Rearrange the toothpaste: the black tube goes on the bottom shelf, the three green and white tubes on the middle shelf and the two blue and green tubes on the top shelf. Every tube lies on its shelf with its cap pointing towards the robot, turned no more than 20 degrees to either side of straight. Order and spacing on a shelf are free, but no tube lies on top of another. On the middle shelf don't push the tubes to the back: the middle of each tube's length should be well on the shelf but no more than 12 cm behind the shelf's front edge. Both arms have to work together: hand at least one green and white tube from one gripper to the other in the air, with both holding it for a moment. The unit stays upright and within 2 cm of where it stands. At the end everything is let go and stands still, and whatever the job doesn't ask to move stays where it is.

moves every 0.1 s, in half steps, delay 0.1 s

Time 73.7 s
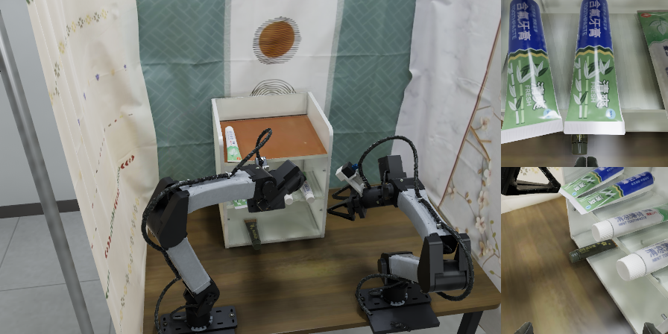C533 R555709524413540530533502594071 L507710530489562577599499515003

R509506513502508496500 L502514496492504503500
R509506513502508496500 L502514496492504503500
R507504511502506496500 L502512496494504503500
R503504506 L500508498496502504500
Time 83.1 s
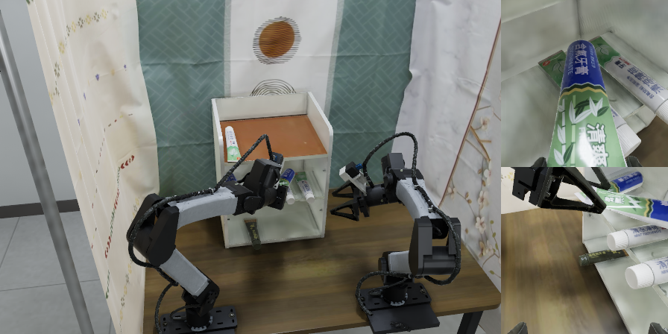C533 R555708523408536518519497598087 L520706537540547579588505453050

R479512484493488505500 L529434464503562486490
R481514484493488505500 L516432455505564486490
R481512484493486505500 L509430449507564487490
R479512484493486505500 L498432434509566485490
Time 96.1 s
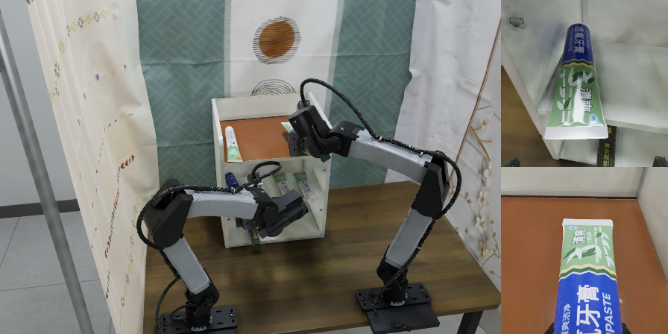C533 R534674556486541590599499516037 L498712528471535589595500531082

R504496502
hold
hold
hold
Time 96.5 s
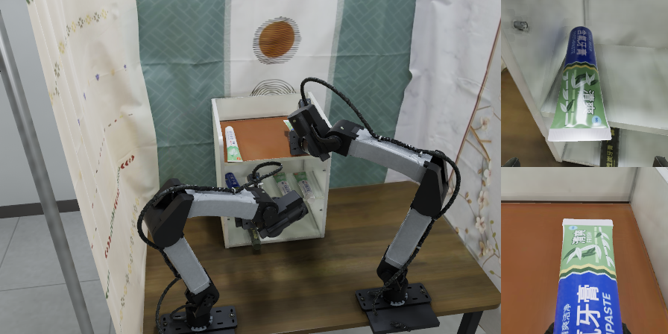C533 R535673556488541590599498514037 L498712528470535589595501531082

hold
hold
hold
L506498523500506498491
L510496543500510496491
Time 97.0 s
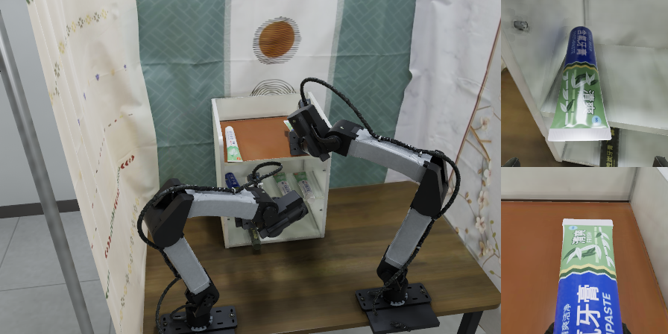C533 R535674556488541590599498514037 L498712529471534589595502531075

L501498554500510496495
L493500556500508496500
L493502552500508496500
L492504547500508496500
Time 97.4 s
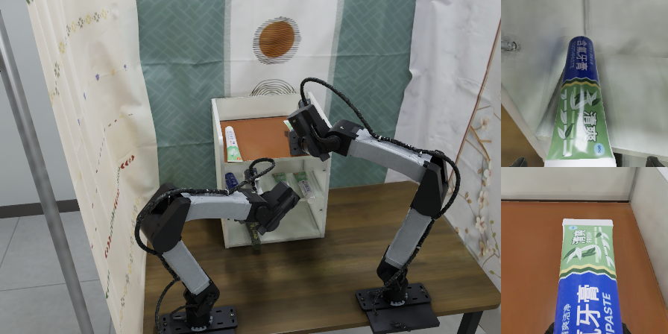C533 R535674556488541590599498514037 L494713537469534589595503532073

R493510507500496502490 L496506540503508494500
R488520517502494502490 L499508532503506492500
R490528521500494502490 L506514525503508490500
R496538524 L506520521503506492500
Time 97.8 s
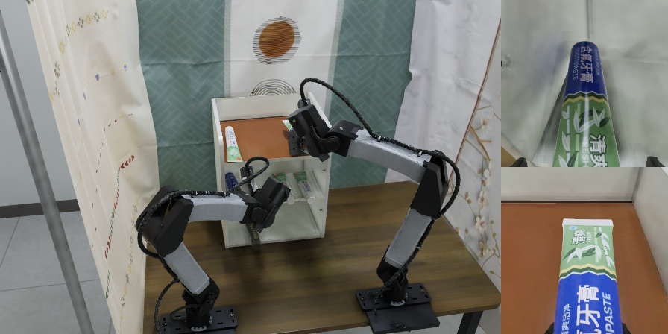C533 R534675558486541590599499515037 L492714540470534589595502532073

R498532518500496498490 L505532514500506496500
R499528514 L501538512498504498500
R497518510 L503528510498504496500
R499508506 L503514508498504496500
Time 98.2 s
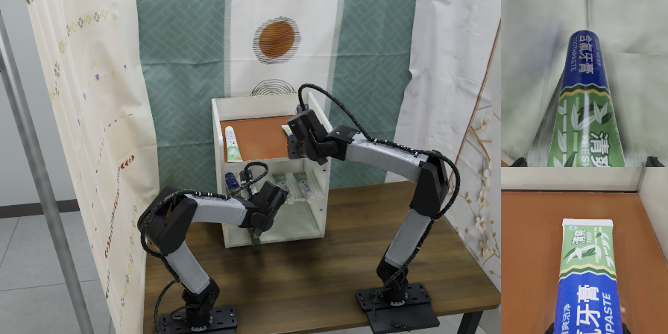C533 R534680560486542590599498516037 L492719541470533589595502532073

R500502504502496500524 L505510507498506496460
R500502502500498498524 L503510506498506496460
R502504502500498498521 L504510504498504496460
R504506500 L504510504496504498460
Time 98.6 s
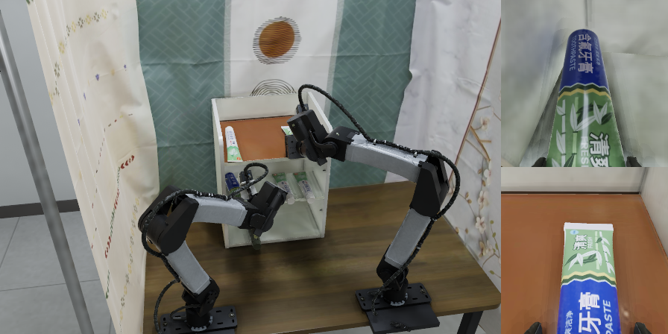C533 R534679560486541590599499516060 L492719542470533589595502531049

R504506500 L504510502496504498460
R502508498 L504510502496504498460
R514502477497500494500 L507486495
R526492456495504492500 L507460489
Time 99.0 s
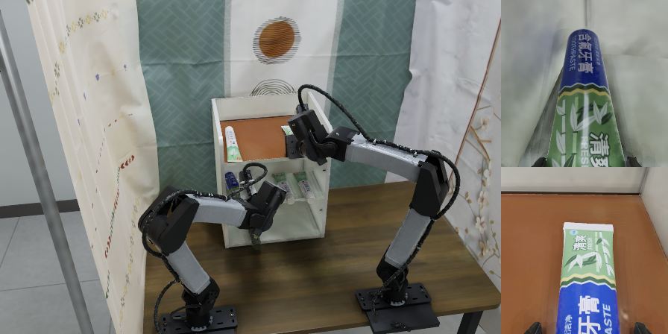C533 R534680561486541590599498516060 L492719542471533590595500531049

R524482454497506494500 L517460485496508502490
R517472461500506498500 L523464488498512502490
R515466469500506500500 L533464487500518500490
R513466467500502500500 L543460488500522500490
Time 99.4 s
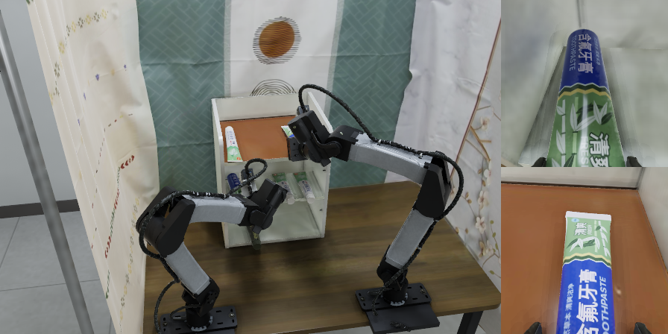C533 R535678555486543589598495517060 L494718540475538589597505525049

R506458456500492500500 L560450485498534500490
R503452448500482502500 L571440486498544500490
R505454446498472502500 L573426490500548498490
R505460446496464502500 L573416494500550496490
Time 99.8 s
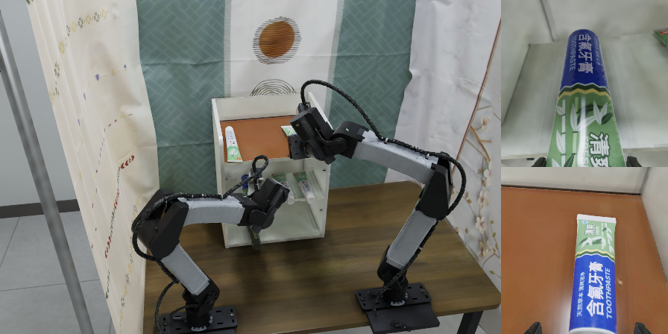C533 R535671547477542588596498527060 L503715537495544590600508502049

R504474450496458498500 L570408498503550492490
R500486452496452498500 L568408502503552492490
R498502458496448496500 L560414501503552492490
R497514462495448493500 L554418503503550490490
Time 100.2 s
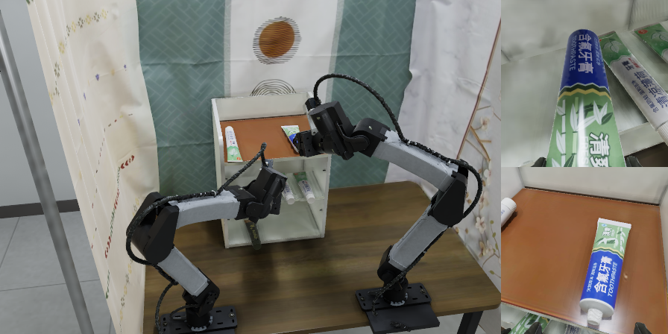C533 R537667541460542581590500544060 L511709537516547587597507478049

R489518463496446496500 L550426498505550490490
R483518460496444496500 L549430492505552490490
R482522458498442498528 L541434486505554488490
R482518458500442500528 L538432481505554488490
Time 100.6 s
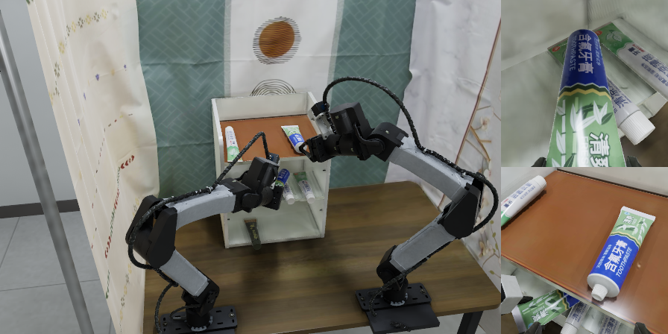C533 R539670537444545570578499563073 L516707536536553577589505456049

R482520456500442500514 L528430474507556487490
R480520454500440500500 L525430468509558487490
R478522450502438502500 L515432461509558485490
R481526448502438502500 L510434455511560485490
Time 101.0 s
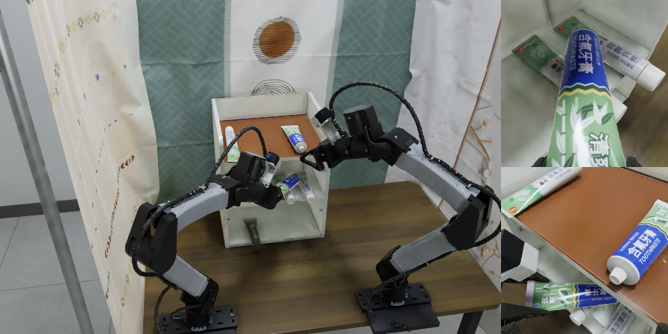C533 R540674533430546555561499579087 L516706533554555564577500436049

R483528446502438502500 L505434448511560485490
R485526446502438504500 L501436442513560485490
R489530447502438504500 L497436440516560483490
R491534445502438504500 L494434437518560483490
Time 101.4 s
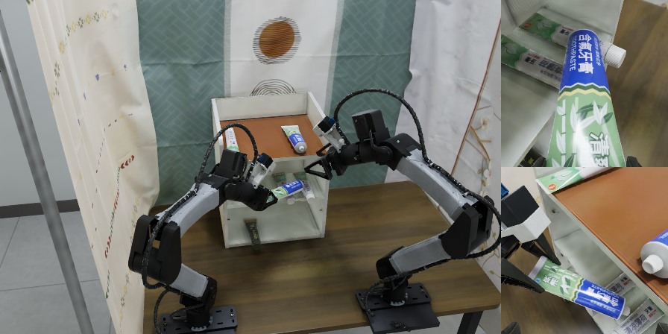C533 R541679529417545535538498592087 L512705526571554546557495418049

R494534451500448504500 L492434451520548484490
R498534460498458504500 L493436463521538486490
R497530464496464504500 L499442468519532488490
R497526466494468503500 L501448470519530488490
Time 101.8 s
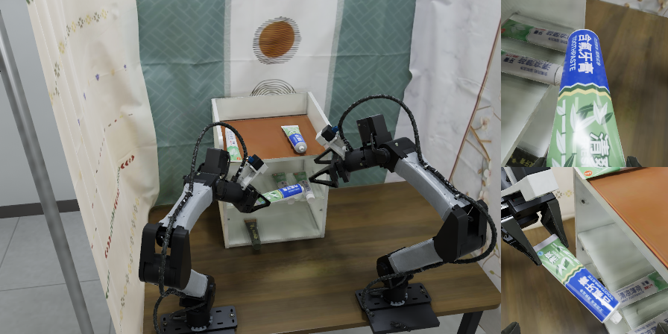C533 R541683526413543523523497597087 L508703522578550537546494411049

R495524465494470503500 L505450470517528487490
R495528467492472503500 L504456472517528489490
R497530470490474503500 L504458474515526489490
R496530472490474501500 L504458476515524489490
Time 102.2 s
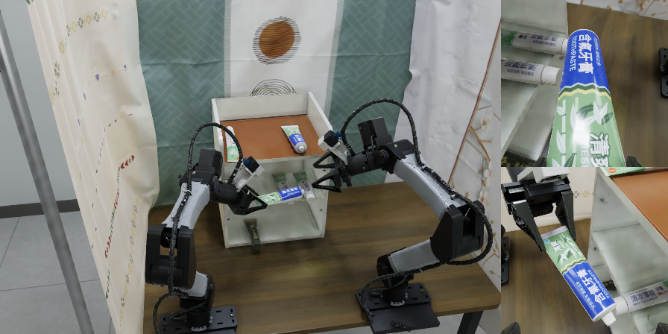C533 R542685523410541514513495599087 L507702519583548530537495407049

R496528472490476503500 L504462476515524489490
R496528472490476503500 L504462474515524489490
R498530472488476503500 L504462476513522487490
R498528472488478503500 L504462476513522487490
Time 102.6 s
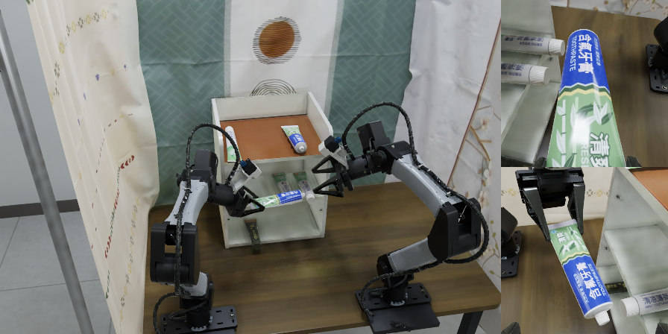C533 R541689522409541505503495600087 L506703516586545524529495404049

R499526470488478503500 L506464476513522487490
R499524468490478505500 L508464477513522487490
R499524470488478505500 L508464479513520487490
R498526472486480503500 L508464483511518487490
